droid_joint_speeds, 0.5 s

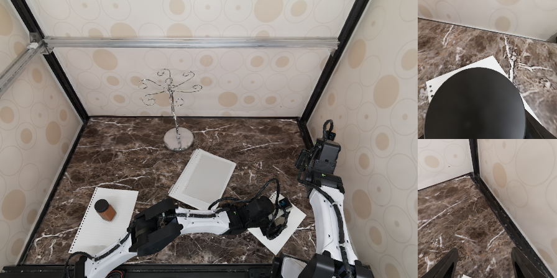R joints -17 67 54 -24 10 7, 333 -441 222, 70 -39 -60, -49 -87 0, 65. L joints -73 142 105 4 0 0, 193 -330 50, 24 -80 -55, -96 -28 0, 71. Camera -124 -57 886, 64 -2 -77, -1 -100 1

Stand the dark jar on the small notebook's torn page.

[0.00, 0.00, 0.00, 0.00, 0.00, 0.00, 0.32, 0.00, 0.00, 0.00, 0.01, 0.00, 0.00, 0.24]
